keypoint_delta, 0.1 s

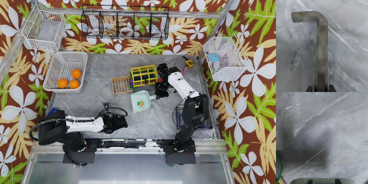R 141 859 452, -23 97 -8, 18 -3 -98, 24. L -162 937 340, -14 75 64, 98 1 19, 16. Camera 981, 2 87 49, 100 -2 0

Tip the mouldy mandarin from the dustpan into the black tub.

R507486494510500475507503524 L462503495487501495518502502
